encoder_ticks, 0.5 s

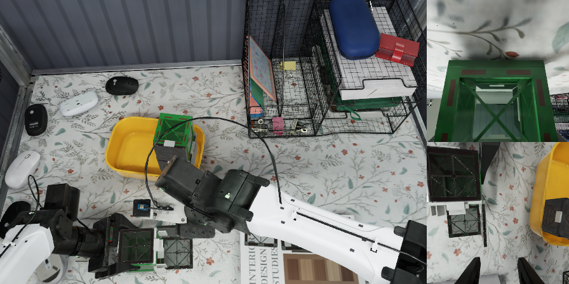R joints 59 102 89 -50 2 -32, 230 69 156, 23 37 -90, 97 -4 24, 39. L joints 1 77 36 -50 44 -88, 184 186 62, 0 -72 -70, 100 1 0, 77. Camera -5 11 864, 49 -1 -87, -5 -100 -1
2716,3212,3062,1476,2066,1683,39,2063,2924,2458,1474,2550,1046,77

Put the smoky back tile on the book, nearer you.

2689,3342,3190,1378,1943,1672,36,2065,2926,2461,1469,2527,1056,36
